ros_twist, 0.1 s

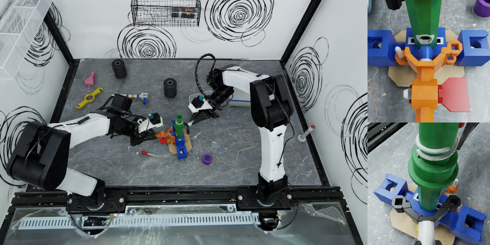R 281 -53 113, -44 69 -57, 83 55 3, 12. L 231 107 86, 11 -70 -70, -99 -15 -1, 13. Camera -196 20 860, 53 -4 -85, -3 -100 3

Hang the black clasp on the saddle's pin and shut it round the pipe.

right_twist: {linear: {x: 0.002, y: 0.001, z: -0.006}, angular: {x: 0.00, y: 0.00, z: 0.00}}
right_gripper: {position: 0.000}
left_twist: {linear: {x: 0.000, y: 0.000, z: 0.000}, angular: {x: 0.00, y: 0.00, z: 0.00}}
left_gripper: {position: 0.000}
